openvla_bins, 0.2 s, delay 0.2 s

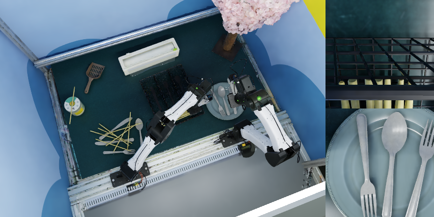R 341 -52 1247, -12 -7 99, 94 -32 9, 22. L 150 5 1400, -1 32 95, 39 87 -29, 4. Camera 1364, 0 -30 -95

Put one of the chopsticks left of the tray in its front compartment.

128 128 128 128 128 128 63 128 128 130 127 128 128 45
